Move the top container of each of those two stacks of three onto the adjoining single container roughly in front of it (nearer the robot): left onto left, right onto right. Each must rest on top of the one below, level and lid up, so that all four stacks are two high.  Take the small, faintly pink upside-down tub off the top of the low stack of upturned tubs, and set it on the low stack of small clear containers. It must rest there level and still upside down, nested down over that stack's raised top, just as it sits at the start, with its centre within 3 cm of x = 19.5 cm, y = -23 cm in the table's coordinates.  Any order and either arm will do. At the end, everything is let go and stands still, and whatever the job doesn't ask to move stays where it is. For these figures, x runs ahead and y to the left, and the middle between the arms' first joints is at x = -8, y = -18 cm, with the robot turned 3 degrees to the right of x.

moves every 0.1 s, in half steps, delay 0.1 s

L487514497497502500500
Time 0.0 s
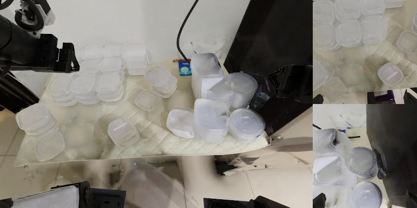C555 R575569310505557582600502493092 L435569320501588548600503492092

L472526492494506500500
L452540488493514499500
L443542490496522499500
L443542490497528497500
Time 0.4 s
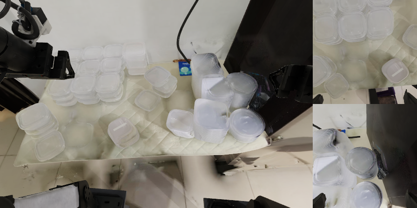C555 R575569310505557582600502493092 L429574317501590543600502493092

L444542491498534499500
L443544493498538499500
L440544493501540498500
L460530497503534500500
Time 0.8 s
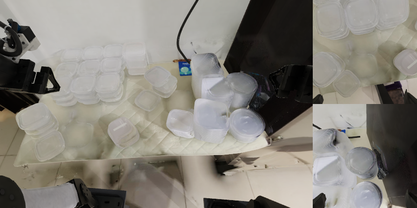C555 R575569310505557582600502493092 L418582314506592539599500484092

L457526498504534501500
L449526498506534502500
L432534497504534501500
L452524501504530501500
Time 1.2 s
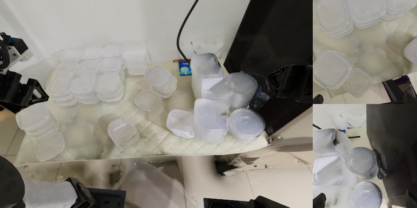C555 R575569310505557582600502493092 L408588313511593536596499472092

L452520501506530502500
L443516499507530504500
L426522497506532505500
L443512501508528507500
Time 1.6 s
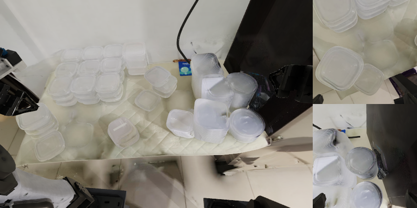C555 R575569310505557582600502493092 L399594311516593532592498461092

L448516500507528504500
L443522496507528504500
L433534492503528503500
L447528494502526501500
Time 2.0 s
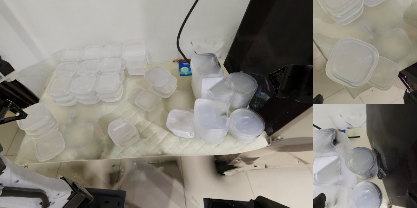C555 R575569310505557582600502493092 L390600309519594529587498451092

L457526498505522504500
L466526497505518504500
L469528497505516504500
L471530496503514503500
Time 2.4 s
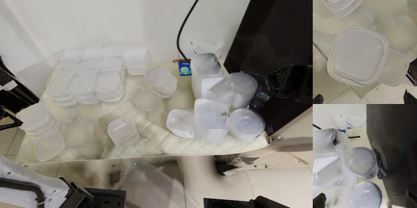C555 R575569310505557582600502493092 L384606308523594527582496443092

L477526496502510501500
L484524497502506501500
L490524499
L494524498
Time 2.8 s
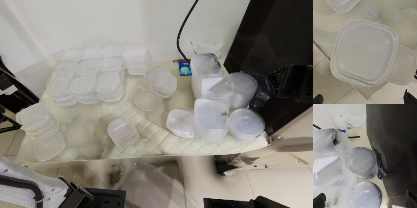C555 R575569310505557582600502493092 L381610308522594527580498440092

L497524497500502500500
L496524499
L496524499502502501500
L496516499
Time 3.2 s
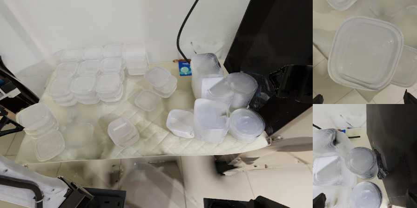C555 R575569310505557582600502493092 L381613308522594527580499440092

L500510497
L498504499
L497502500
L496502499
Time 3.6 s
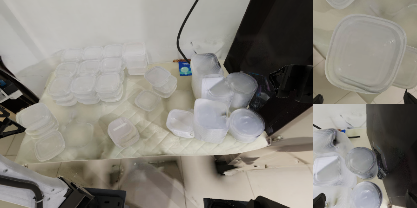C555 R575569310505557582600502493092 L381615308522594527580499439092

L496502499
hold
hold
hold
hold
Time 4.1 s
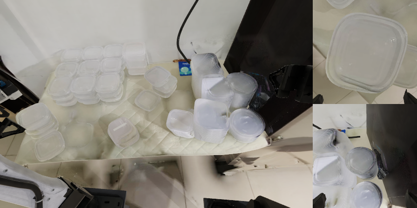C555 R575569310505557582600502493092 L381615308521594527579500439092

hold
hold
L503508500
L503516497501502498500
L509524502
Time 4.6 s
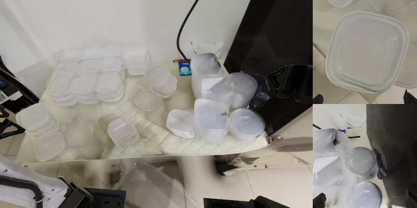C555 R575569310505557582600502493092 L381616308521594527579500439092

L509524508501504498500
L511518509
L514516512
L514516515
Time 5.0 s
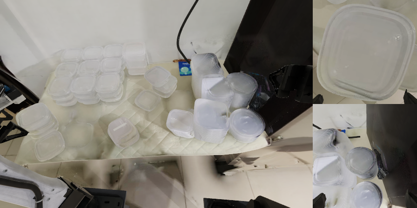C555 R575569310505557582600502493092 L381619307521594527579500438092

L514516515
L514510515500500497500
L514512515
L515512516
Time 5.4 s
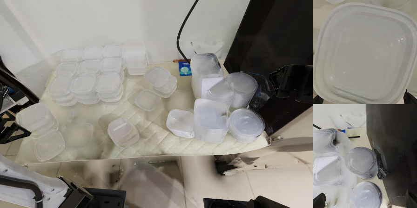C555 R575569310505557582600502493092 L381621308521594527578501438092

L517514517
L515512516
L512508513
L511504509
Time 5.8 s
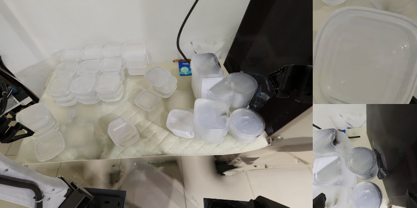C555 R575569310505557582600502493092 L382623309521594527578501438092

L511502509
L511502509
L511502509
L508502507
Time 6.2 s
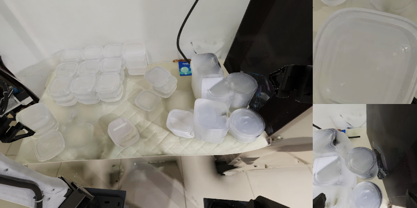C555 R575569310505557582600502493092 L383623310521594527578500438092

L503500505
hold
hold
hold
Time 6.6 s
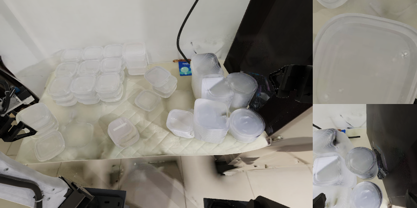C555 R575569310505557582600502493092 L383624310522594527579499438092

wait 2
L500498500500498500495
L499498502500498500495
L500498500500498500494
L500498500500500500494
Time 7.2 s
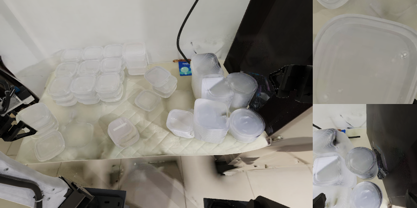C555 R575569310505557582600502493092 L383624310522594527579499439089

L499498502502500501495
L499498502502500501507
hold
hold
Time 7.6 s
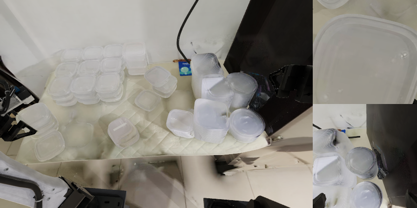C555 R575569310505557582600502493092 L383624310522594527579499439089

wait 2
L489484504503500505500
L481472507506498511500
L481456507506498511500
L481440507506498511500
L490434494506498511500
L502438476505498507500
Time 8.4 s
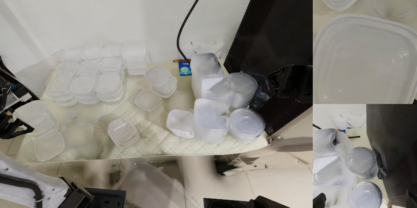C555 R575569310505557582600502493092 L382621311521594528579501439089

L519456453505498507500
L528476437506498508500
L535494432505498507500
L536502431505502507500
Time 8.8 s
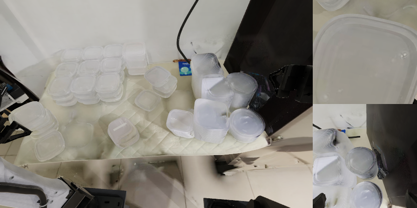C555 R575569310505557582600502493092 L387616305520594529580502441089

L536504428506502505500
L529500438505502507500
L526508448505504507500
L524516457506506505500
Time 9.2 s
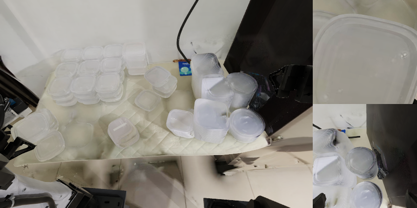C555 R575569310505557582600502493092 L393618294518593531581503441089

L522522459503504503500
L517516468503504503500
L510516479503504503500
L505516488503504505500
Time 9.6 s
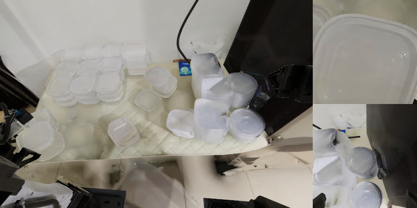C555 R575569310505557582600502493092 L396621289519593532580504440089

L502516491
L505514491
L504512493
L504514493
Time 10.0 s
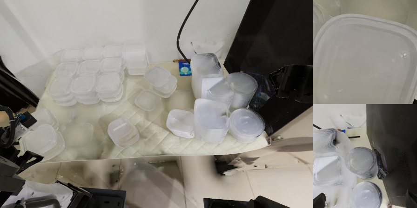C555 R575569310505557582600502493092 L397625289519593532579505439089

L502514494502502501500
L502508494
L502504494
L502504494
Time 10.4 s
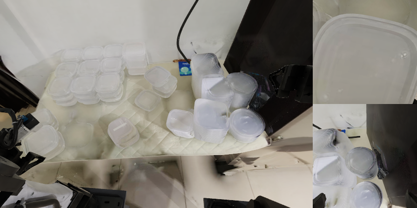C555 R575569310505557582600502493092 L397626289518593532579506439089

L501504493
L502504491
L501502493
L501500496
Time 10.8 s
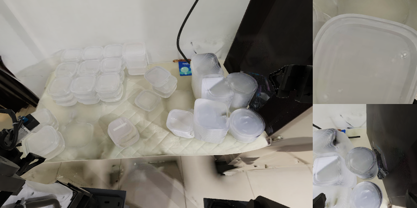C555 R575569310505557582600502493092 L397627288518593532579506439089

hold
hold
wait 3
L499508504
L498514506
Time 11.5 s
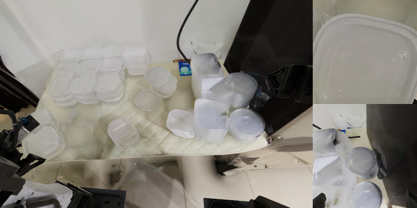C555 R575569310505557582600502493092 L397627288518593532579506439089

L499518507
L502514507
L502516507
L499520507
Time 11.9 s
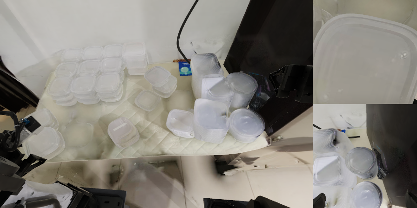C555 R575569310505557582600502493092 L396628288516593533579508439089

L500524506497498495500
L502526504497498492500
L505520504497498495500
L505514504497498495500
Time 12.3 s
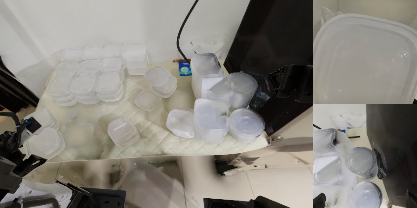C555 R575569310505557582600502493092 L395631289516593533579508439089

L505510504497498495500
L503508503
L503508503
L505508504
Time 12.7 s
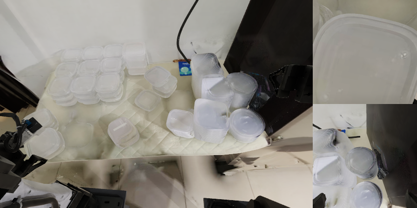C555 R575569310505557582600502493092 L395631289516593533579508439089

L502508504
L502504504
hold
hold
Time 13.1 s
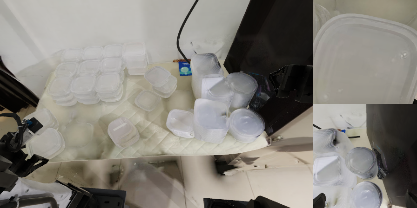C555 R575569310505557582600502493092 L396632289518593532580505440089

L497500500502502501514
hold
hold
hold
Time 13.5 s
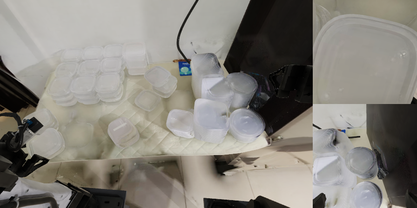C555 R575569310505557582600502493092 L396632289518593532580505440091

hold
hold
hold
hold
hold
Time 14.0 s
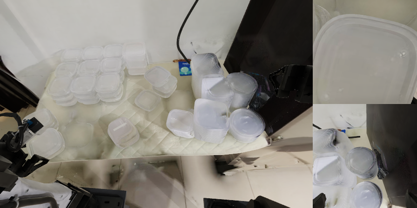C555 R575569310505557582600502493092 L396632289518593532579506439091

hold
L489492504500498503500
L478484504502496507500
L470478498502496507500
L468474491502496507500
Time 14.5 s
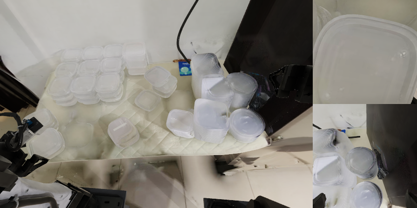C555 R575569310505557582600502493092 L395632290518593533579507439091

L469468484502496507500
L476462479
L480448483502500507500
L482434487502502510500
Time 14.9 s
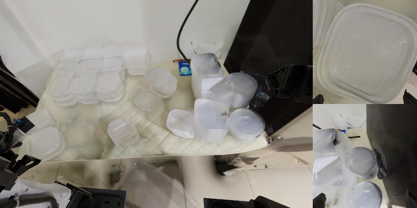C555 R575569310505557582600502493092 L392628288516593534580508440091

L507428501502502507500
L529422515502500507500
L552440529500498506500
L563460541500496503500
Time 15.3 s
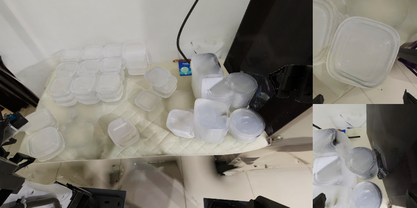C555 R575569310505557582600502493092 L395619288517593534578508438091

L571478540498490499500
L561494524497488495500
L563496525495486493500
L565492532497486495500
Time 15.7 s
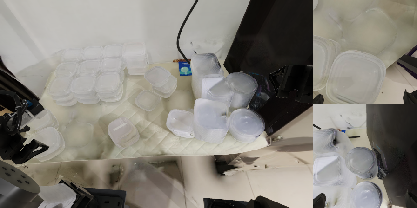C555 R575569310505557582600502493092 L405615295517593534577509437091

L572490539497486497500
L551492523497484497500
L549492523496482499500
L553490530496482499500
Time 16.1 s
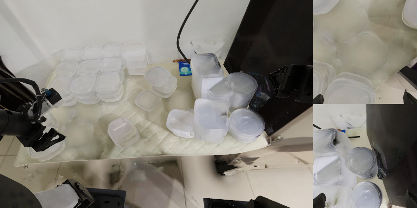C555 R575569310505557582600502493092 L416614302519592534577508437091

L564486539496484499500
L543490524494482500500
L539488525496482502500
L542484537497482503500
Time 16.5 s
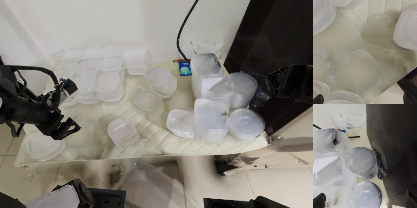C555 R575569310505557582600502493092 L426613309520592533578505438091

L553478546500484503500
L535476538500482503500
L536478541500480503500
L543482545499482502500
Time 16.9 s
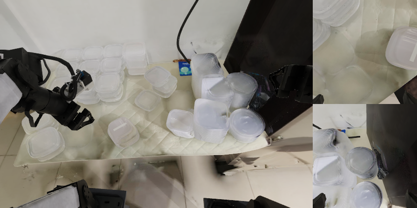C555 R575569310505557582600502493092 L436611315520592533579504438091

L555480550499484502500
L535482538500482503500
L536480541500482503500
L543480545500482503500
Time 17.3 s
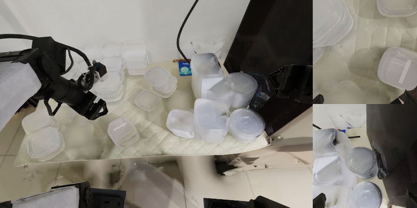C555 R575569310505557582600502493092 L446610321521593532580502440091

L555478555502484504500
L536482541502484504500
L536482541502484504500
L542480547502484504500
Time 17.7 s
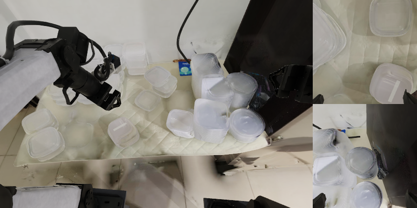C555 R575569310505557582600502493092 L455609327521593530581501441091

L557478557503486503500
L539480544505486504500
L539480544505484504500
L545478549505486504500
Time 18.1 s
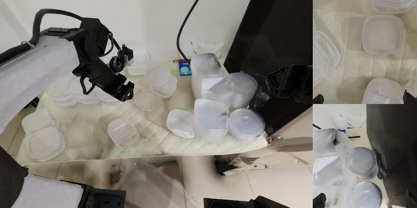C555 R575569310505557582600502493092 L465608334521593530582500442091

L557478557503486503500
L539484541502486504500
L537484540502486504500
L544480544502486504500
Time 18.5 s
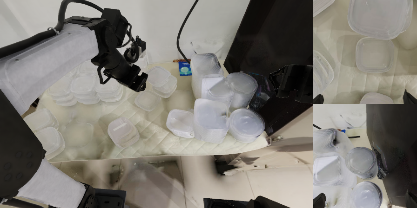C555 R575569310505557582600502493092 L475606341522593530582499443091

L558480552502488504500
L540486537502488504500
L528506529500488506500
L520518525499488507500
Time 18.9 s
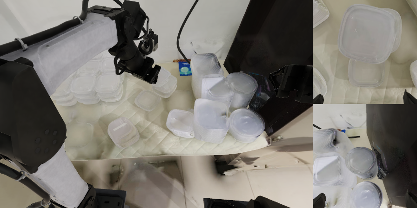C555 R575569310505557582600502493092 L484606347522593529583498445091

L522526524499490507500
L519522521500490506500
L506516518503490505500
L500510516505492504500
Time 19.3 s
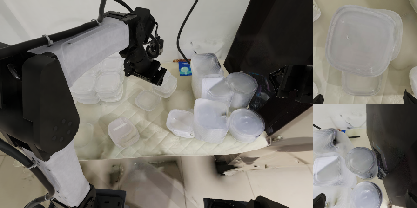C555 R575569310505557582600502493092 L489611349520594526584497446091

L492510512506492505500
L492518506502494507500
L489526498499494507500
L487528497498494509500
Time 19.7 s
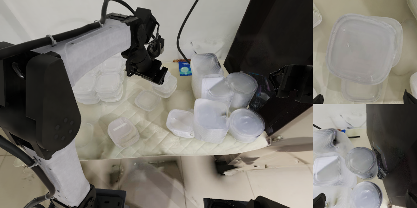C555 R575569310505557582600502493092 L490612351521593529585497447091

L488530495498494509500
L489524498499494507500
L489520498499494507500
L489516498499494507500
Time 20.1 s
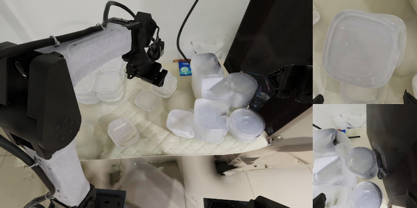C555 R575569310505557582600502493092 L490614350521594528585497447091

L489512498499494507500
L489512498499494507500
L491510498499494507500
L493506499499496504500
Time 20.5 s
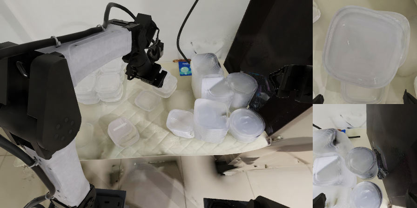C555 R575569310505557582600502493092 L489615350519594528585498448091

L496504499
hold
hold
hold
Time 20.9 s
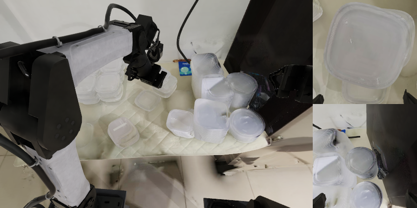C555 R575569310505557582600502493092 L488616350517594529586500449091

hold
L492508506500502500500
L485514511
L494518516503504500500
L503516521504506498500
L509516521504506498500
L511514518
